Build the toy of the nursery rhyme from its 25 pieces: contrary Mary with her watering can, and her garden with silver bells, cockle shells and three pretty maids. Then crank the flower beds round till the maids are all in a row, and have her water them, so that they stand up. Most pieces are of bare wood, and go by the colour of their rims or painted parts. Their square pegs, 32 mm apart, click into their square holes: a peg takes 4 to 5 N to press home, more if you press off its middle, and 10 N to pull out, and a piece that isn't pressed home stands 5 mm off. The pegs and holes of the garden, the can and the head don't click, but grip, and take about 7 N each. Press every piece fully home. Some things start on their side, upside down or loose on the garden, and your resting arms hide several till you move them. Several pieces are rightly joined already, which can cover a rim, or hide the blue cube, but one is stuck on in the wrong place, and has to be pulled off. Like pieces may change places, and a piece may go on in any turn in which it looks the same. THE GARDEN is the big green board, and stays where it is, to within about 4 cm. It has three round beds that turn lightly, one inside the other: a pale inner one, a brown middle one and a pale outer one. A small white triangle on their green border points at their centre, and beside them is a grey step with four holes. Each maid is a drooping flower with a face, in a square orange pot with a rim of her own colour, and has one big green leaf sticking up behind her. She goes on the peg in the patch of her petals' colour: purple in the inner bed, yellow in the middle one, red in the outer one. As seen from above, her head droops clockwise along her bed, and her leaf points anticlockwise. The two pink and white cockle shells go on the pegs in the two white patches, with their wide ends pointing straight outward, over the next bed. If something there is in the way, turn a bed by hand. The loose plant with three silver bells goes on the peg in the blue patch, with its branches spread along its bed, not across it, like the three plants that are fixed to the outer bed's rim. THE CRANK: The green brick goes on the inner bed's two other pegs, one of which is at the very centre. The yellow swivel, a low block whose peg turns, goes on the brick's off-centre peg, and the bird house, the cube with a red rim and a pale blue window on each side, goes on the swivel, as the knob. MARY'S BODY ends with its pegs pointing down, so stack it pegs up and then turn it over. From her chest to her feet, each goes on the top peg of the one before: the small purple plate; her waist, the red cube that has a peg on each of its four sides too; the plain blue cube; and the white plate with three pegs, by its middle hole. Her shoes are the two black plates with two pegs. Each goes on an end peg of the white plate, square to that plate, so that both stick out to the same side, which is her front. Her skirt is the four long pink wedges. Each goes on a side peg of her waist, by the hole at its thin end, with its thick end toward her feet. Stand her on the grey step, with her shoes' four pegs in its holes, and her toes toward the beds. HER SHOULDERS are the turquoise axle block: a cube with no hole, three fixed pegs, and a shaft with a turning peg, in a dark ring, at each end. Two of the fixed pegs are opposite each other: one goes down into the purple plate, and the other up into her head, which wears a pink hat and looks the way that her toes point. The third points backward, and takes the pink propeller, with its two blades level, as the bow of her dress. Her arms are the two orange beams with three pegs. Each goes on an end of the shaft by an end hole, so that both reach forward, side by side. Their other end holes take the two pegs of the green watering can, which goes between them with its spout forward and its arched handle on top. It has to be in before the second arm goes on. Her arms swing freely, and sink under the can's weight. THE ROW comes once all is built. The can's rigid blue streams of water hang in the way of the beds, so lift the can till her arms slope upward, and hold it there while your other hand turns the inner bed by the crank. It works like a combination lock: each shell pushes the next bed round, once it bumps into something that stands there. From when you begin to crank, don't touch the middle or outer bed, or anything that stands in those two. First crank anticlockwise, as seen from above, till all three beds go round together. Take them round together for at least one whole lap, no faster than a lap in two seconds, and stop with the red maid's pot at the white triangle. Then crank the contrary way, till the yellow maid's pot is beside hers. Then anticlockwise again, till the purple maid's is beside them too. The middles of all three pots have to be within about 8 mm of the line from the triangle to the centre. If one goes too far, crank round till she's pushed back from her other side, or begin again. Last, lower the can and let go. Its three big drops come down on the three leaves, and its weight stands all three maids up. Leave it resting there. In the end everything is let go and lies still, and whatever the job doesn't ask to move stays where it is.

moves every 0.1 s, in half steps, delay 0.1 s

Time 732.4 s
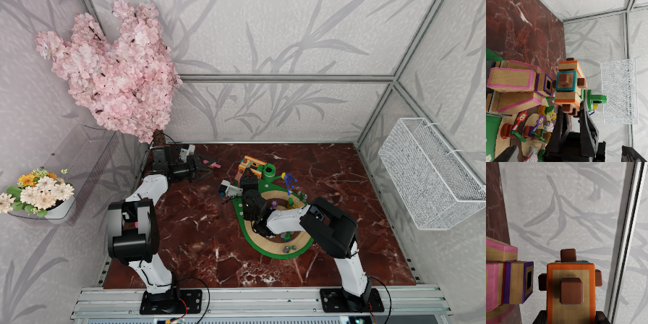C550 R506677389494498600498400498031 L473670387591521536525404492070

R505480496509500511490
R505480496509500511490
R505480496509500511490
R503480498507500509490
R503480498507500509490
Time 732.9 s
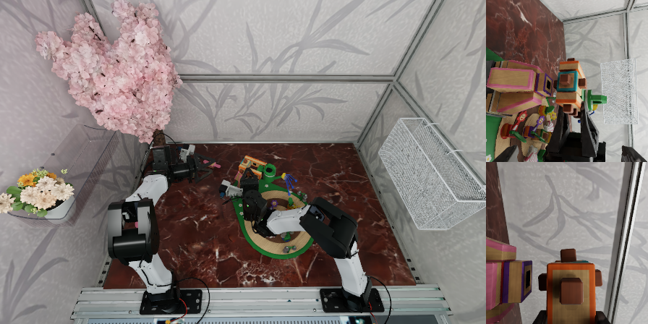C550 R506677389494497600499400497031 L473670387591521536525404492070

R500492500506500508490
R498504501505498506490
R497510502504498505490
R495518504504496505490
R497512502504498505490
R500504503505498506490
R501496502505498506490
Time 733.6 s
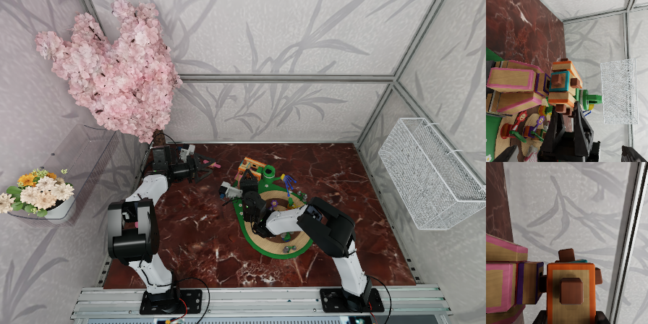C550 R506680389494498600498400498031 L473670387591521536525404492070

R501496502505498506490
R501496502505498506490
R501496502505498506490
R501496502505498506490
R500496500505500506490
R500498500504500505490
hold
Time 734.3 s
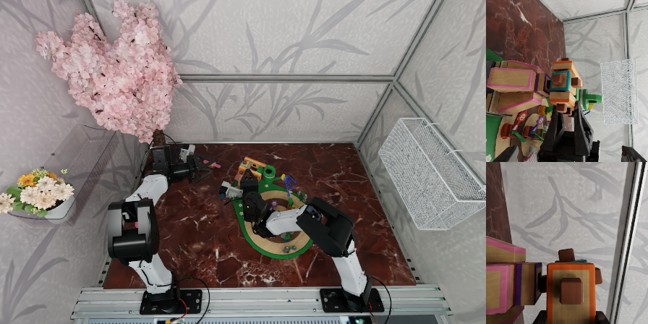C550 R506679389493497600500400497031 L473670387591521536525404492070

hold
hold
hold
hold
hold
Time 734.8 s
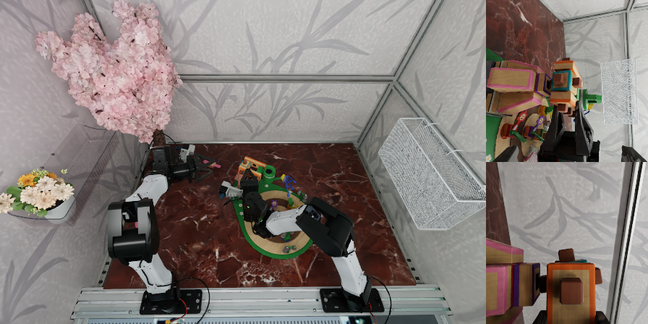C550 R506679389493496600501400496031 L473670387591521536525404492070

hold
R498500501500500503490
R498500501501498504490
R498500501499498506490
R497498500501498507490
R498498501499498506490
hold
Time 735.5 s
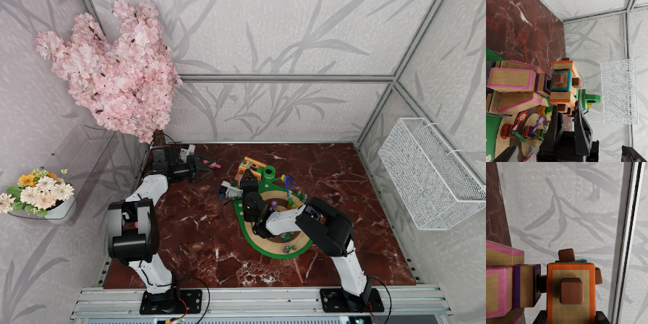C550 R506679389493496600503400496031 L473670387591521536525404492070

hold
hold
hold
R500512500
R498522501498500497490
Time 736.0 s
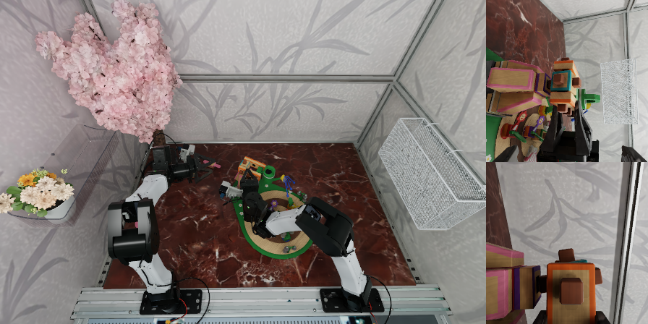C550 R506679389492496600504400496031 L473670387591521536525404492070

R498528501
R498528501
R500526500496500495490
R500530500495500494490
R500528500494500492490
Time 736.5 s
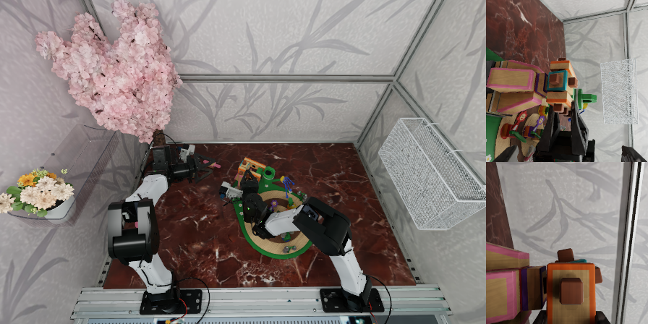C550 R506681389492495600505400495031 L473670387591521536525404492070

R500528500494500492490
R500530500493500491490
R500530500493500491490
R500528500494500489490
R500528500494500489490
R500528500494500489490
R500528500494500489490
R506554498490500485490
R513578495487502480490
R517606492479502470490
R517628492471502459490
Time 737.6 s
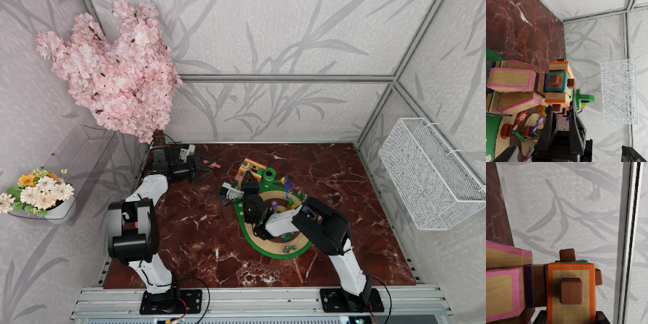C550 R506682389491494599508400494031 L473670387591521536525404492070

R519644488464504454490
R524668486456504448490
R524666486454504445490
R523664484453504437490
R523664484457504432490
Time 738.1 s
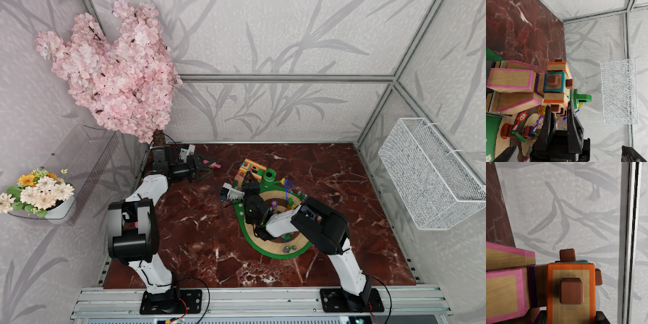C550 R506683389491494599510401495031 L473670387591521536525404492070

R523664484460504430490
R523666487463504433490
R523666487466506438490
R523666487463506443490
R524664486460506445490
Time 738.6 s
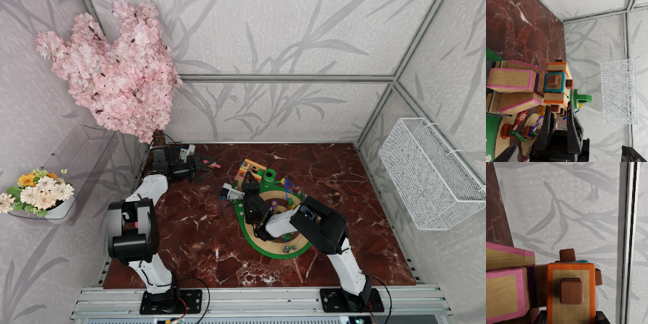C550 R506683389491491599510401492031 L473670387591521536525404492070

R518630491465506452490
R511596494471504459490
R508568497478504469490
R503538498486504478490
R503534498487504480490
R503528498489504483490
R503528498488504481490
R503530498488504481490
R503530498488504481490
R503530498488504481490
R503530498488504481490
R503530498488504481490
R504530499488504481490
R506528501488504484490
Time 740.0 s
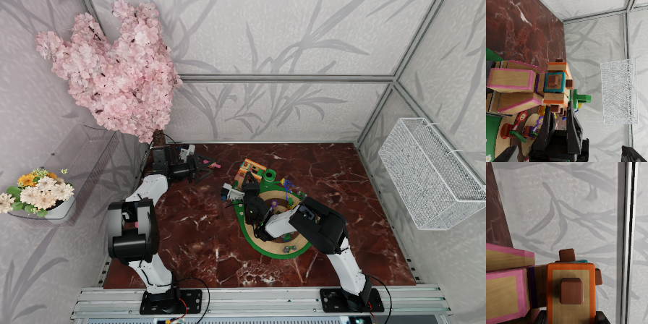C550 R506683389491492599510401493031 L473670387591521536525404492070

R506528501489504486490
R504528499490504487490
R504528499490504487490
R506528501492504486490
R506528501492504486490 L485486494497494502500
R506528501490504487490 L473472488494490505500
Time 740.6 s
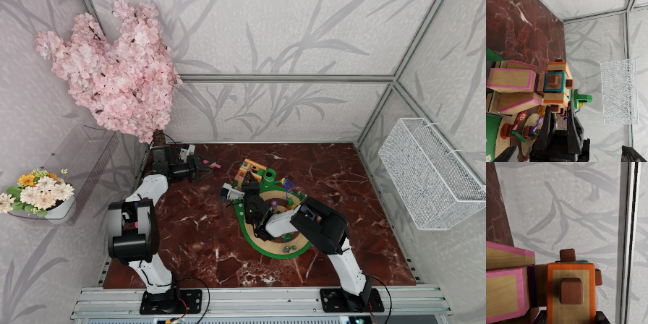C550 R506683389491493599509401494031 L472670387590521537525403494070

R506528501491504489490 L463492488481478518495
R506528501490504487490 L462516494472470529495
R506528501490504487490 L468562495459468542500
R504528499492504486490 L469598493448466551500
R506528501493504488490 L470614491444468559500
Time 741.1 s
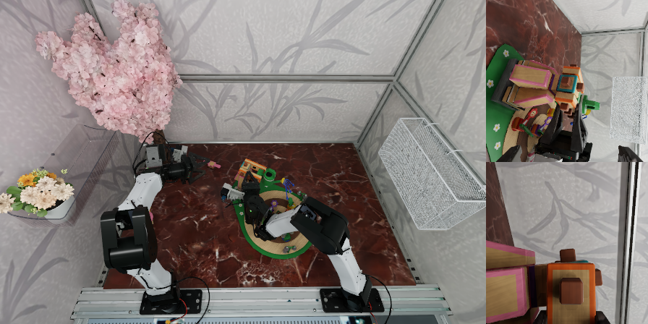C550 R506683389491493599508401494031 L466672386580540546538409513065

R506528501491504489490 L470618488444470564500
R506530501491504489490 L469614486446474570500
R504530499491504489490 L463614488446476573500
R506530501491504489490 L458602492449476578500
R506528501491504489490 L456588496452476581500
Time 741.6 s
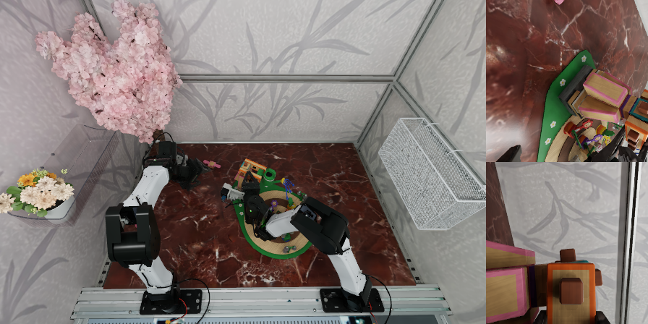C550 R506683389491493599508401494031 L462688386547580538567440544065

R506530501493504488490 L459564509460474585500
R504528499493504488490 L460548524467472587500
R506530501491504489490 L474528551481468586500
R506532501490504487490 L483514572492464587500
R506530501490504487490 L501514601509460577500
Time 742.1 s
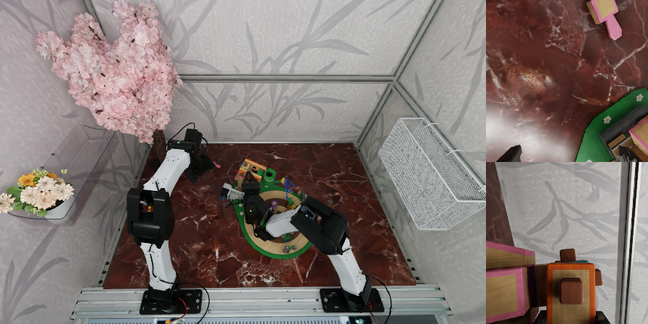C550 R506683389491493599508401494031 L464690399502594535579477557065

R506530501491504489490 L511520621519458566500
R506528501491504489490 L503550617521462550500
R506530501493504488490 L492576613520466538500
R504528499493504488490 L473592582512474529500
R504530499491504489490 L469588570510480520500
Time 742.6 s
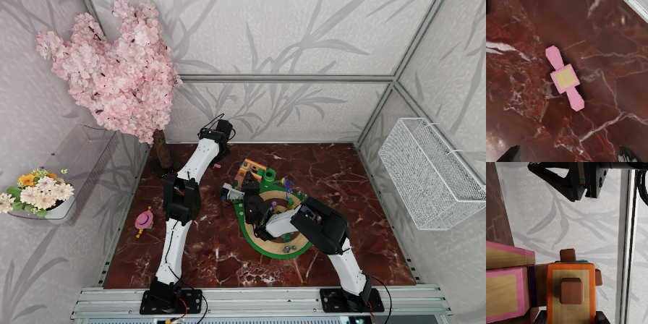C550 R506683389491493599508401494031 L470699421477587545574485566065

R506532501490504487490 L470570549507486515500
R506530501490504487490 L469550542507488512500
R506530501491504489490 L473530524506490511500
R506530501491504489490 L478522507500492510500
R506528501493504488490 L483522501499494511500
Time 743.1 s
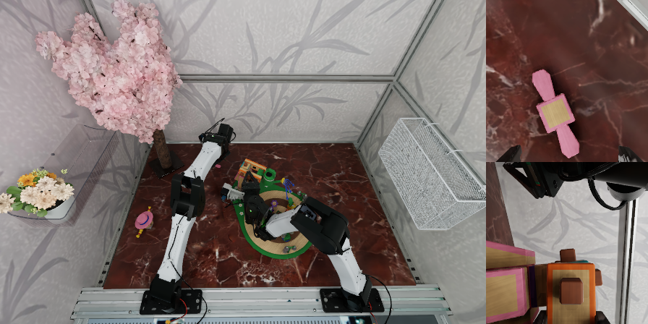C550 R506683389491493599508401494031 L467704427475585547572484568065

R506528501493504488490 L483522498497494510500
R504530499491504489490 L483522498497494510500
R506530501491504489490 L483522498497494510500
R506530501490504487490 L483522498497494510500
R506530501491504489490 L483522498497494510500
R504528499491504489490 L485522497497494510500
R504528499493504488490 L488524497496496508500
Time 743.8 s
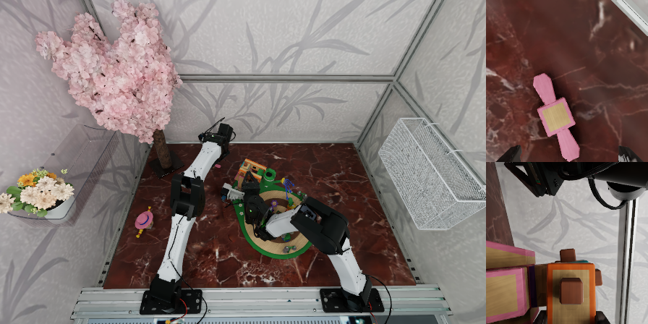C550 R506683389491493599508401494031 L466704427472584547571485569065

R506528501491504489490 L492522496497498505500
R506530501491504489490 L495522497
R506530501491504489490 L496518498
R506530501491504489490 L497512500
R506528501493504488490 L497510500
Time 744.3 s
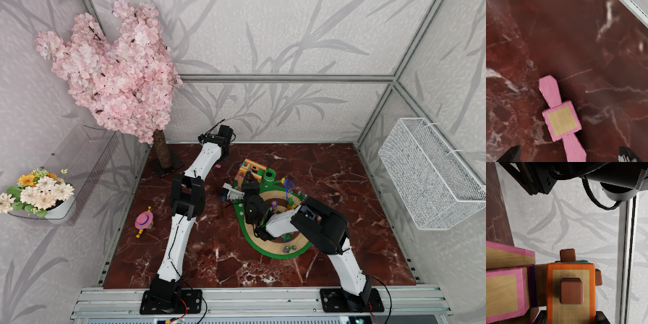C550 R506683389491493599508401494031 L466706427471584546571487569065

R506528501493504488490 L497510500
R506530501491504489490 L497510500
R506530501491504489490 L497510500
R506530501490504487490 L499510498
R504530499491504489490 L499510498
R504528499491502489490 L497510500
R506528501491504489490 L497510500
R506530501491504489490 L499510498
R504530499493502488490 L497510500
R506528501493504488490 L497510500
R504530499491504489490 L497510500
R504532499490502487490 L499510498
R504532499490502487490 L499510498
R506530501491504489490 L497510500
R504530499491502489490 L499510498
R504528499491504489490 L497510500
R504530499493504488490 L499510498
R504528499493502488490 L499510498
R506528501491504489490 L499510498
R506530501490504487490 L497510500
R504530499490502487490 L492526499495498504500
R506528501491504489490 L486540501494496505500
R506528501491504489490 L481550502492496506500
R504528499491502489490 L480552503492496506500
R504528499491504489490 L482542509495496504500
R504530499491504489490 L485532517
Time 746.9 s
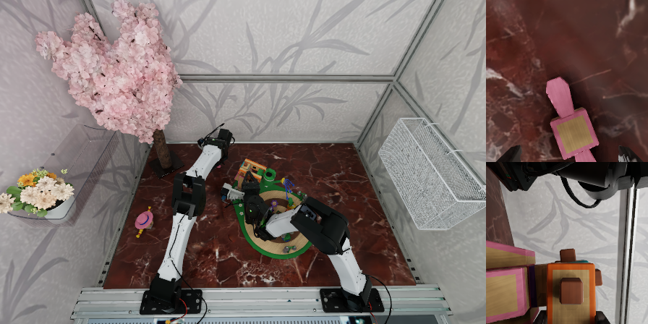C550 R506683389491493599508401494031 L463715426467585541570492571065

R504528499491504489490 L489522521
R506528501493504488490 L492516519
R506528501493504488490 L494512515
R506528501491504489490 L496508511
R506530501491504489490 L499504508
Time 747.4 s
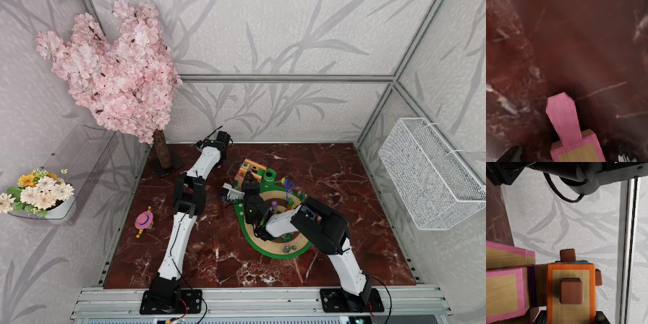C550 R506683389491493599508401494031 L461719429467585541568492573065

R506530501491504489490 L501502507
R506528501491504489490 L501502507
R506528501491504489490 L501502504
R506528501493504488490 L501502504
R506528501491504489490
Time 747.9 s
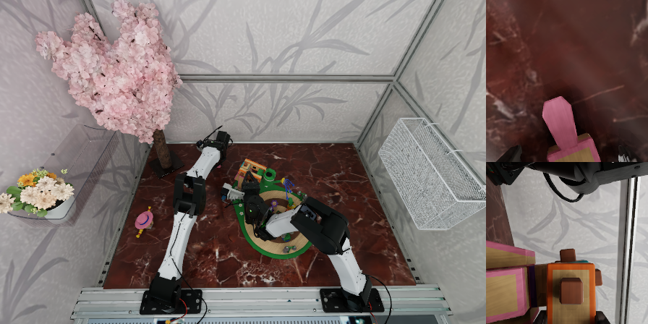C550 R506683389491493599508401494031 L461719429467585541568491573065

R504528499491504489490
R504530499491504489490
R506528501491504489490
R506528501493504488490
R506528501491504489490
R506530501491504489490
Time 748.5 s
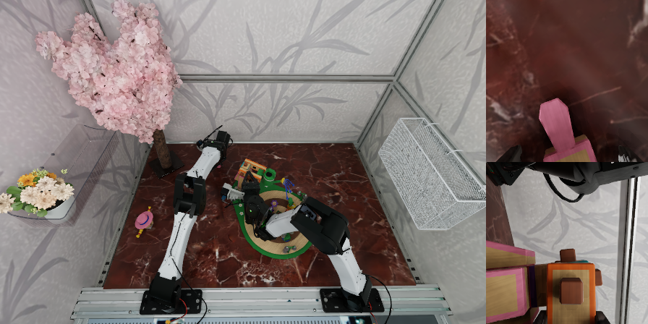C550 R506683389491493599508401494031 L461719430467584542569491572065

R506530501491504489490
R506528501491504489490
R504528499493504488490
R506528501493504488490
R506530501491504489490 L498502497
R506530501491504489490
R504530499491504489490
R504530499491504489490
R506530501491504489490
R506528501493504488490
R506528501491504489490
R506530501491504489490
R506530501491504489490
R506528501491504489490 L494500492
R506528501493504488490 L489496486497500502500
R506528501493504488490 L484496480492500506500
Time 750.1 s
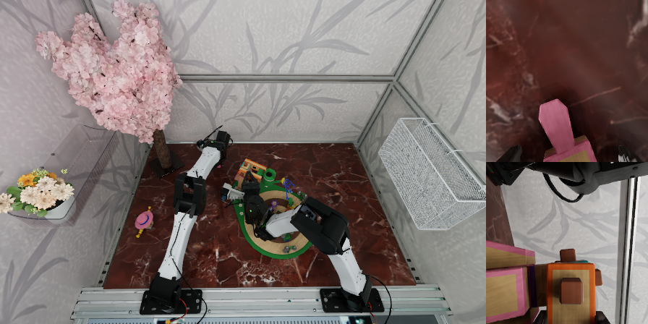C550 R506683389491493599508401494031 L461719430467584542569491572065

R506528501491504489490 L480498475489500509500
R504530499491504489490 L475498471487500510500
R504530499491502489490 L472498468487500510500
R506528501491504489490 L472496468491500507500
R506530501491504489490 L472494468492498503500
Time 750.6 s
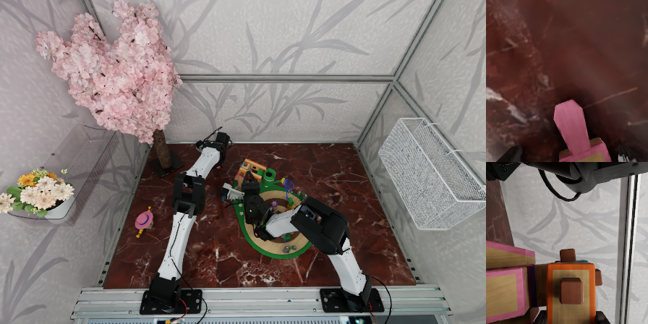C550 R506683389491493599508401494031 L457719426462584539570499571065

R504530499491504489490 L480494478
R504528499493504488490 L487492487
R506528501493504488490 L495492491
R506530501491504489490 L498492491
R506530501491504489490 L498492491
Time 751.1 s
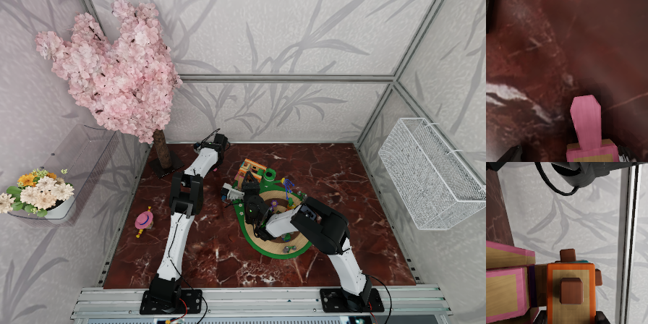C550 R506683389491493599508401494031 L455720425461584537570500572065

R506530501491504489490 L498492491
R506530501491504489490 L498492491
R506530501491504489490 L498492491
R506530501491504489490 L498492491
R504528499491504489490 L498492494
R504528499493504488490 L499492496
R506528501491504489490 L500492497
